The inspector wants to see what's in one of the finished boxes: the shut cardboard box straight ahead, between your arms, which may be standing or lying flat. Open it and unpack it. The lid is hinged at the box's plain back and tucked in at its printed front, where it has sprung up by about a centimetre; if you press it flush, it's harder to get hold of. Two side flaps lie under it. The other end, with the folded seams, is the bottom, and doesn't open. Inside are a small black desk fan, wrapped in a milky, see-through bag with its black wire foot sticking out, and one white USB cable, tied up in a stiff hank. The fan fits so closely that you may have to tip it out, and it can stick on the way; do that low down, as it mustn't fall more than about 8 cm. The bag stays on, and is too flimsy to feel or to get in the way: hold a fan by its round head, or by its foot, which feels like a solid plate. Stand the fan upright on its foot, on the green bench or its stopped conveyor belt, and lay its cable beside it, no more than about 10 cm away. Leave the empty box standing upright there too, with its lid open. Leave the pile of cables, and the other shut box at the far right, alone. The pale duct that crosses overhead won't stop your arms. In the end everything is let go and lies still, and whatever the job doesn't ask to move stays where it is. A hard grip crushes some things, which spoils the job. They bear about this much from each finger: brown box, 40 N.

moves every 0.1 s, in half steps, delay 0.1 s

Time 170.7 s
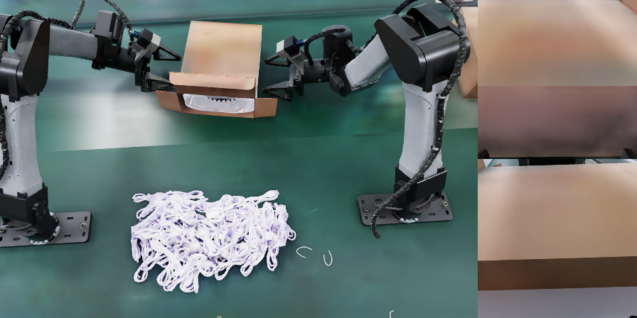C564 R514688401404525509509501600088 L459688405596524490490499401084

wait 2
R496500504 L508502499
R492500505500498500500 L516502497500498500500
R485500507 L522502496
R484502505500496500500 L527504490500496500500
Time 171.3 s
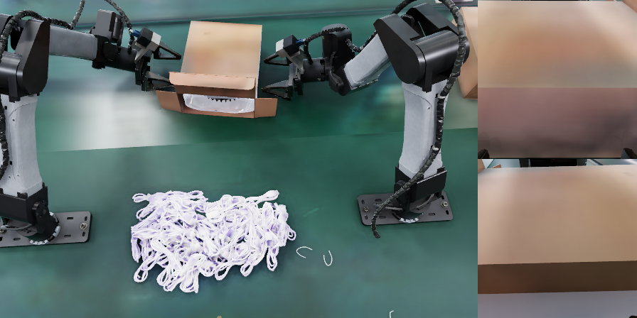C564 R514688401404525509509500600088 L460688406597524491491500400084

R490502501 L525500490
R490504499 L525494492
R488504499 L524486498504502500500
R486504499 L520486498
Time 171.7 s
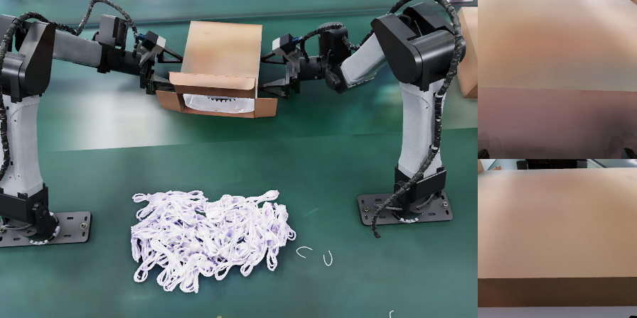C564 R512688402403525507507500600088 L462689405597524493493498400084

R484502501500498500500 L524488496
R480502500 L526488498
R480502500 L528488498506504499500
R482502497 L526486496506506499500
